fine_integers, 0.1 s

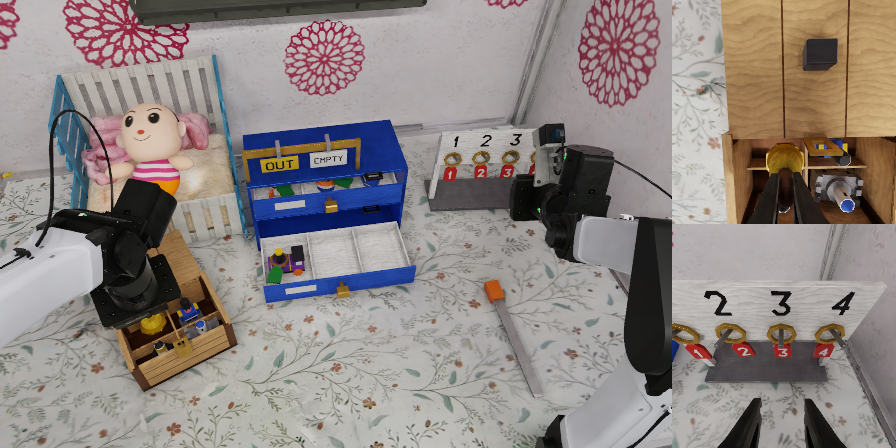R 437 -422 130, 88 -12 -47, -13 -99 1, 33. L 329 202 96, 32 13 -94, 34 -94 -1, 12. Camera -119 2 745, 65 -12 -76, -18 -98 0
43734,-42202,12953,26220,-1676,15790,3336,32905,20247,9571,-29782,-5261,-5197,1185

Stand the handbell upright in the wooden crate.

43727,-42202,12976,26232,-1667,15792,3406,33007,20348,8348,-29734,-5342,-4998,0
